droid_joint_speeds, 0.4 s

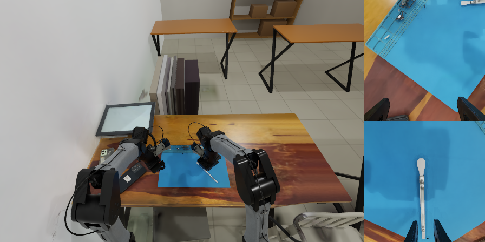R joints 21 115 83 -56 0 -20, 355 -97 42, 3 2 -100, 65 -76 1, 21. L joints -4 99 67 -41 20 46, 365 148 85, 26 -36 -90, -80 -59 0, 86. Camera -67 5 823, 69 3 -72, 2 -100 -3

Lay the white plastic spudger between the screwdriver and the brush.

[0.00, 0.02, -0.02, 0.04, 0.00, 0.00, 0.77, 0.22, -0.20, -0.22, -0.07, -0.16, -0.11, 0.06]
